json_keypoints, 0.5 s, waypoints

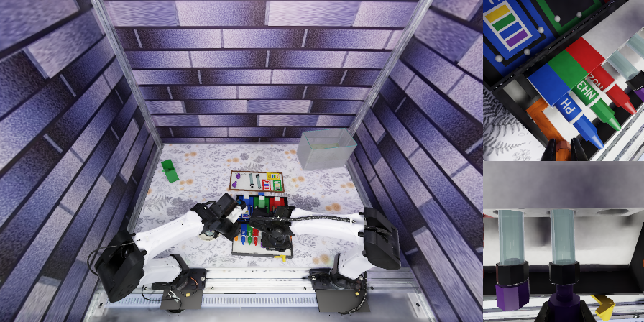R 96 -61 74, -5 -1 -100, -6 -100 1, 22. L 154 87 83, 8 -45 -89, -62 -72 30, 14. Camera -143 68 886, 65 0 -76, 0 -100 0
{"right": {"points": [101.9, -60.6, 193.6, 97.4, -40.2, 73.6, 94.6, -82.4, 74.0]}, "left": {"points": [144.1, 140.4, 189.8, 143.0, 74.6, 87.9, 164.2, 99.3, 77.5]}}

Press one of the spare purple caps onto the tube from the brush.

{"right": {"points": [112.8, -60.9, 188.1, 108.5, -46.2, 68.1, 106.5, -77.4, 68.4]}, "left": {"points": [144.2, 140.3, 189.8, 147.4, 79.7, 85.8, 159.9, 94.2, 79.7]}}
